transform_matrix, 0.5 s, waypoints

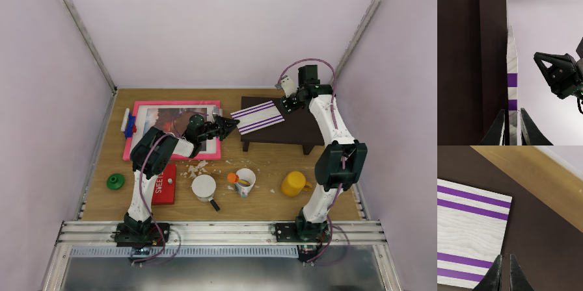R 466 -252 208, 53 20 -82, 53 -84 14, 0. L 416 -61 143, 36 -93 0, 0 0 100, 5. Camera -173 16 950, 51 0 -86, 0 -100 0
right matrix: 0.657 0.532 0.534 0.466 0.512 -0.835 0.201 -0.252 0.553 0.141 -0.821 0.208; gripper: 0.000
left matrix: 0.933 0.001 0.361 0.416 0.361 0.003 -0.933 -0.061 -0.002 1.000 0.002 0.143; gripper: 0.005

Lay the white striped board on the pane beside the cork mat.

right matrix: 0.743 0.433 0.511 0.447 0.416 -0.896 0.154 -0.257 0.524 0.099 -0.846 0.206; gripper: 0.015
left gripper: 0.000
